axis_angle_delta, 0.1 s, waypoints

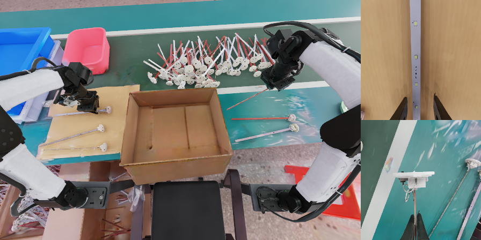R 451 -393 129, 10 -33 -94, -88 -47 7, 2. L 386 433 27, -2 13 -99, 100 10 0, 32. Camera 96 1 613, 37 1 -93, 1 -100 -1

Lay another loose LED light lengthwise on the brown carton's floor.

right position: -2.0 5.0 3.2; rotation: 0.07 0.05 1.00 19.0; gripper: 0.0
left position: -0.4 0.0 -0.3; rotation: 0.05 0.83 -0.56 1.3; gripper: 3.2
